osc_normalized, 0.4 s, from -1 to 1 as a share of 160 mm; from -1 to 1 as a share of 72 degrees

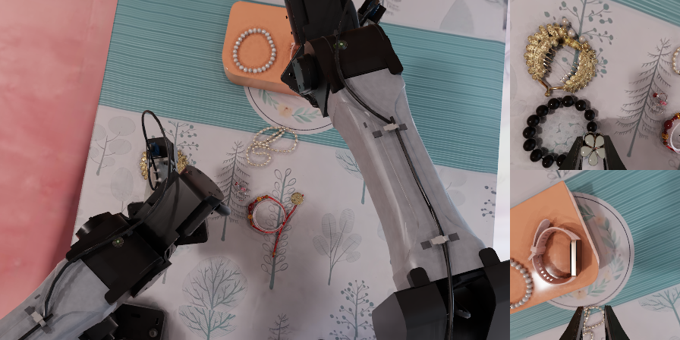R 410 -57 105, 27 -6 -96, -39 -92 -6, 21. L 198 120 53, 31 0 -95, 28 -96 10, 20. Camera 173 3 751, 14 3 -99, 18 -98 0

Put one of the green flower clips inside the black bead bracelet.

[-0.584, -0.010, -0.199, 0.010, 0.003, 0.031, 0.37, -0.034, 0.118, 0.003, -0.005, -0.012, 0.023, 0.72]
